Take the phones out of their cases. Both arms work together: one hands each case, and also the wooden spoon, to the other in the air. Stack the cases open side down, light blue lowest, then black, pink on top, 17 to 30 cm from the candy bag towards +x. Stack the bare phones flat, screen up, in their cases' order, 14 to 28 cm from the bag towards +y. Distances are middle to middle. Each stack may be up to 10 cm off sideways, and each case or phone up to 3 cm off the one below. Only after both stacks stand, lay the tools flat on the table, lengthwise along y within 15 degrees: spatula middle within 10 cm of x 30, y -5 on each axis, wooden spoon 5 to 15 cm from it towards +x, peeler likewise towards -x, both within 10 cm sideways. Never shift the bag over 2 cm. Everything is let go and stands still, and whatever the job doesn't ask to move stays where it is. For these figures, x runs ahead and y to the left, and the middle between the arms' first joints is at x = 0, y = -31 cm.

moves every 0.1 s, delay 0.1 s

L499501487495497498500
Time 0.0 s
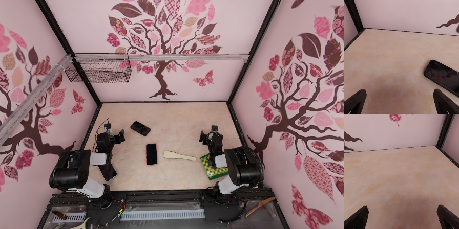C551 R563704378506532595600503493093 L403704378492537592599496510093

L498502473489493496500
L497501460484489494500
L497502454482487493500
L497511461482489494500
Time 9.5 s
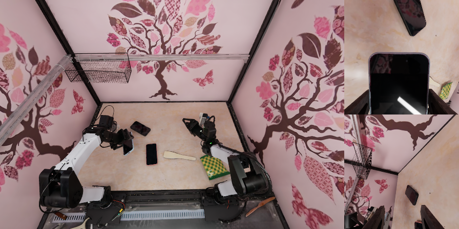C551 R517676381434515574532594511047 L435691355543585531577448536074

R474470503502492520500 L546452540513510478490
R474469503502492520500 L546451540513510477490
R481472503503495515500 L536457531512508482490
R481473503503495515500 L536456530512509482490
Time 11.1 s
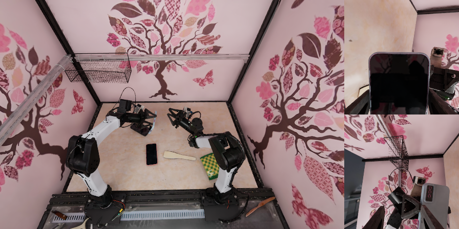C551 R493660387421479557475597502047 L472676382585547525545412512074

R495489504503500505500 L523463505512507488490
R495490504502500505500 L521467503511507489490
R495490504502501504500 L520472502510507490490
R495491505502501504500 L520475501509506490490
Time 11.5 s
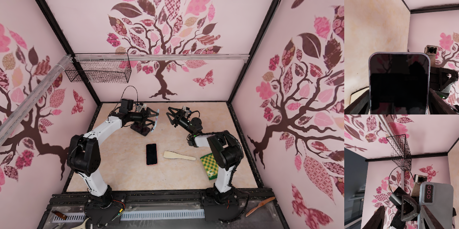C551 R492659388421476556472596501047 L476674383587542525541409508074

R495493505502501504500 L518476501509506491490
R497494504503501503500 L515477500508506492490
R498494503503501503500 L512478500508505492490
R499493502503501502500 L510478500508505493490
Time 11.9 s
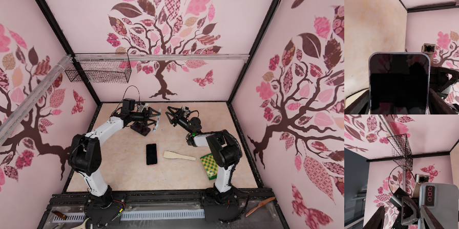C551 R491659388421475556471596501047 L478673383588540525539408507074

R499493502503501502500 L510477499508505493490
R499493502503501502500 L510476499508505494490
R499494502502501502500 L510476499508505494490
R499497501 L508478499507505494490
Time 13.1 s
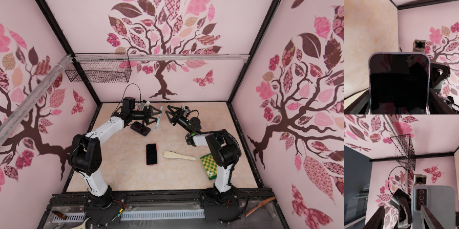C551 R491657389422472556468595503047 L480668383592532522534406499074

hold
hold
hold
hold
R498501498500500499489 L501500499500500500490
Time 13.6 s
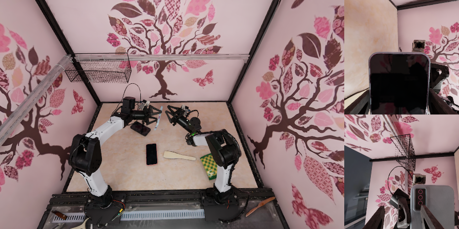C551 R491657389422472556468595503047 L480668383592532523534406499074

R495501497500499499489 L503500497
R496501497500499499494 L506500495500502500490
R498501498 L508500493
L509500493500502500490
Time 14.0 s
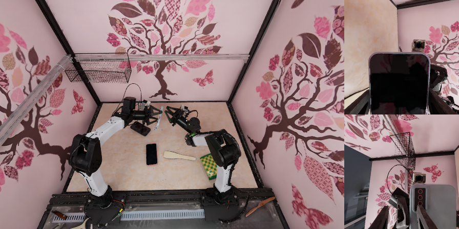C551 R490657388421472555468595503037 L482668382592532521534406498074

L509500493500503500490
R500501500500500499492 L510500492
R500501500500500499492 L510500491500503500490
R500502500500500499483 L512500490500504500490
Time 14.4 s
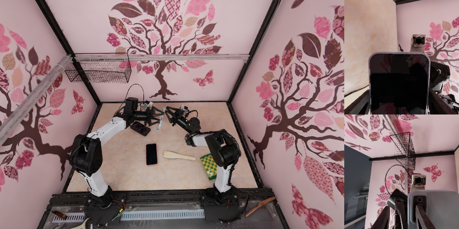C551 R490657388421472555468595503027 L485668380593533519534406497074

R499502500500500500488 L515500487500505500490
R500501500501500500491 L519500483500506500490
L522502479499507500490
R499499498 L524502475499509500490
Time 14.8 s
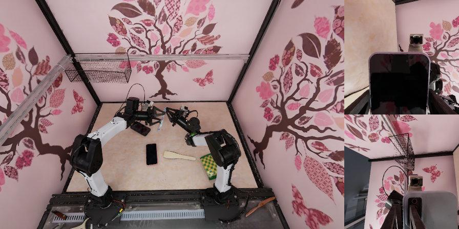C551 R490658389422473556469595502015 L486668381592533520534406496074

R498499497 L526502472498510499490
R498498497 L521501476498509499490
R496499496 L511501483498507499490
R496499496501499500485 L508501485498506499490
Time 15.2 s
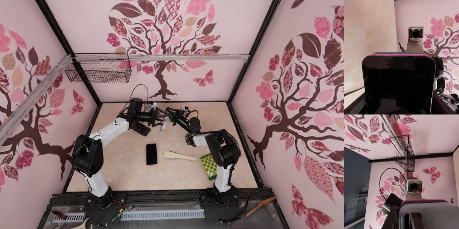C551 R491658389422473557469595503015 L490668378593533517535406495074

R496499496501499500485 L505502488498505499490
R497498497501499500491 L503502490498505499490
R497500497500499500493 L501503492498504499490
R497501497500499500495 L499503494498503499490
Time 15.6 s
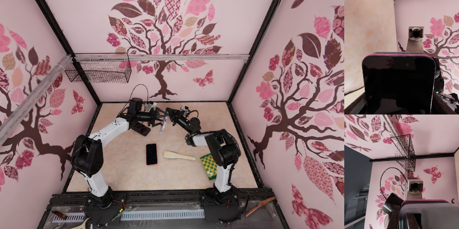C551 R491657389422472556468595504006 L490667378593533517534406495074

R497501497500499499495 L497503495498503499490
R498501498500499499495 L497503496
R498501498 L498503496
R499501498 L498503496
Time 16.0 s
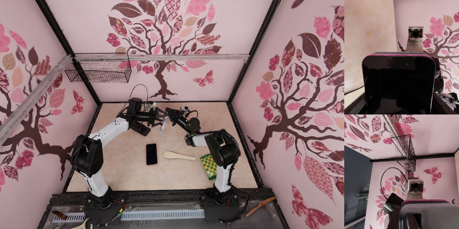C551 R490657389423471557468595504006 L490667378593533516534406495074

R499501498 L498503496
R499501499 L499503496
R499501499 L499503496
L500503496
L500503496
L501503496
L501503497
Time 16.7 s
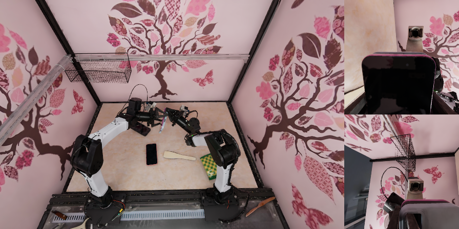C551 R490657388422471556468595504006 L489667377593533515534406495074

L500503498
L500503498
L500503498
L500503498
L500503499
L501502499
L501502499
L501502499
L501502499
L501502499
L501502500
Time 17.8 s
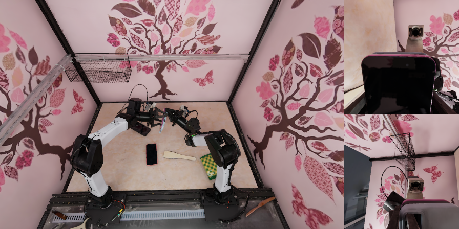C551 R489657388422472555469595503006 L489667377594532514533406495074

L501502500
L501502500
L501502500
L500502500
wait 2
L500501500500499500519
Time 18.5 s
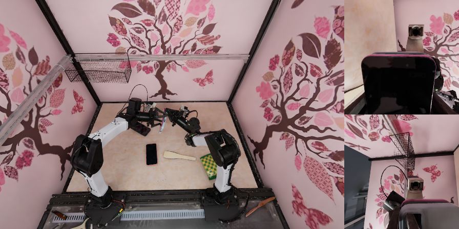C551 R489658388421472555469595503006 L489667377594532514533406495074

L500501500500499500519
R502499502 L500500501500498501515
R506493504499504505495 L499500505501497501500
R507492505499504506495 L499499505502497501500
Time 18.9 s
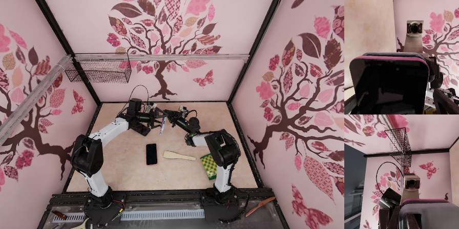C551 R488660387418476552473596503006 L490668375594532512532405496092

R506493505499504505495 L499500505502497501500
R506493504500504505495 L499500505502497501500
R504493503500503504495 L499501504501497502500
R504494501501502504495 L495501506500496502500
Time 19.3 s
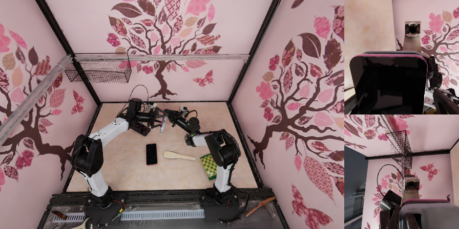C551 R489659388420475555471596502006 L490667376594531513532405495092

R502495500 L493501507500496502500
R501496498 L491500508500496501500
R500499498 L490499508500496501500
L488498509500496501500
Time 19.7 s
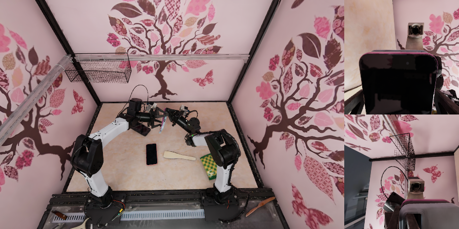C551 R490657388422471556468595504006 L490667377594532514532406495092

R499503499 L487498510500495501500
R499504500 L489498509500496501500
R499504500 L492498506500497501500
R499504500 L493498505
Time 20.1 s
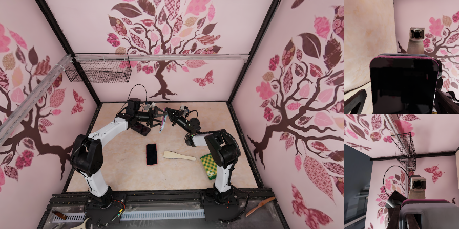C551 R490657388422471555468595504006 L488668378594532516533406496092

R499502499 L494498504
R499502499 L494498504
R499502499 L494498504
R499502499 L495498504
L496497503
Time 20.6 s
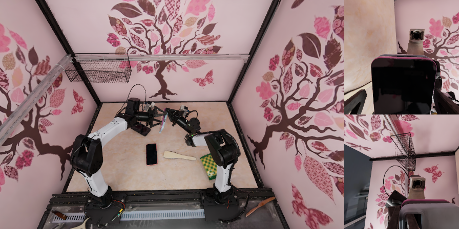C551 R490657388422471555468595504006 L487668379593532517533406497092

L499496501
L500496500
L501495500
L501495500
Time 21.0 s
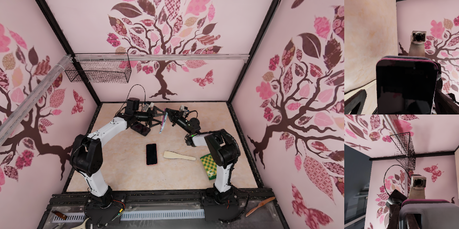C551 R490658388422471555468595504006 L486668379593533517534406498092

L501495500
L500496500
L500498499
hold
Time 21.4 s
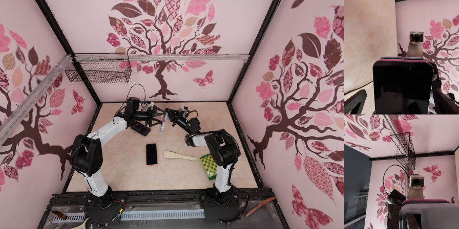C551 R490658388422471555468595504006 L486667379593533518534406497092

hold
hold
hold
hold
L500501500500500500466
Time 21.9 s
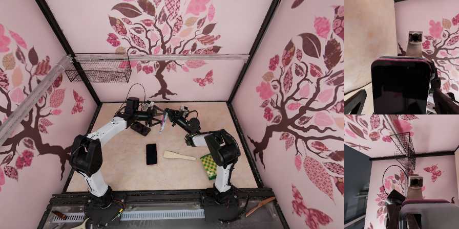C551 R490658388422471555468595504006 L486667379593532518534406496092

L500501500500500500465
L500501500500500500480
L500501500499500500489
L500501500499500500489
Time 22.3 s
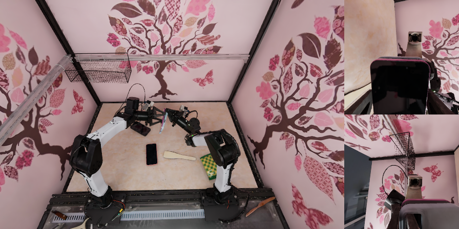C551 R490658388421472555468595503006 L486667379593532518534406496070

L500501500499500500489
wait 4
R508502499 L495499502
R515505498500500499495 L490497505
R522510498500499492495 L481495506501501501490
R527511500500498487495 L475491508504503502490
R528510501501496480495 L482495498508509505490
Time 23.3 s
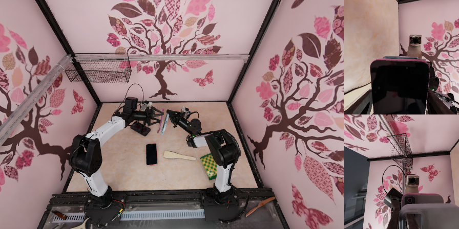C551 R494662388420477556473596502006 L481667381591535520536407499070

R523511500501494475495 L492503486510514509490
R519517499500492472495 L501514475510518512490
R517522500498492470495 L504523471508519513490
R518523501498492469495 L507527470509519514490
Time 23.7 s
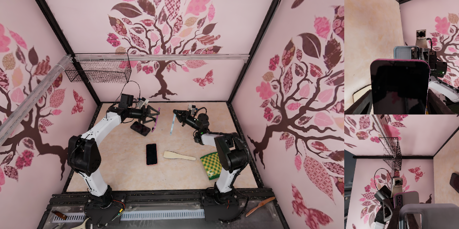C551 R503664390416494553496600504006 L477666377589543514545412484070

R520523500497492469495 L507529471509518515490
R521524499497492469495 L509530471510518516490
R522525498496492469495 L511528472511517517490
R522527496496492470495 L514529471511517517490
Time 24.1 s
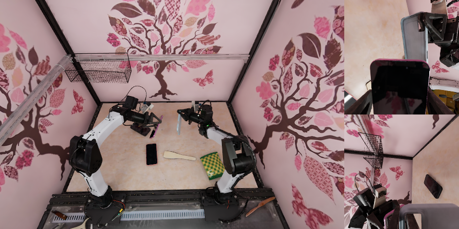C551 R509669394416519551525597505006 L480673368583555504553422467070

R523526494495492470495 L516529469511516516490
R524527493495492471495 L519529468511515516490
R525528493494493471495 L520530466511515516490
R520529493493494477495 L513523473508510512490
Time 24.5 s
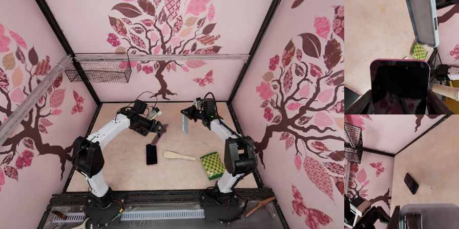C551 R516671395422540548550586510006 L487681359573568497558435450070

R521533493492495477495 L512520474508510512490
R523532493492495476495 L514519473509510512490
R520524495493496481495 L511516479508508510490
R522521496494496480495 L514519473508510511490
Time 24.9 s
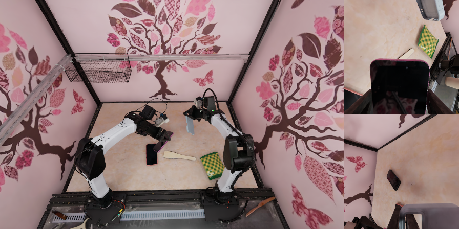C551 R521678396431557544567573510006 L493686351565576495558446439070

R523523495494496478495 L515520473510510511490
R520520495494497482495 L511517480509508510490
R522521495494497480495 L514518477509509510490
R524522495493497478495 L516519477510509511490
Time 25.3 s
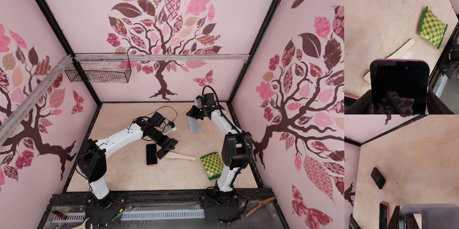C551 R525681397442569542579560512006 L499691342556583494556457429070

R521519496494497482495 L512518482509507510490
R522520495494497480495 L514522479509508511490
R524523493493497478495 L515527478509509513490
R520519494494497482495 L511526484508507511490
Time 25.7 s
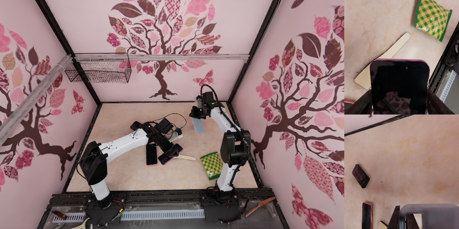C551 R532685398456580541589542514006 L504693335548588497552469421070

R521522495494497481495 L515530481508508513490
R524525494494497479495 L517531481509509514490
R520522495494497482495 L514526486508507512490
R523528495494497481495 L517525484509508512490
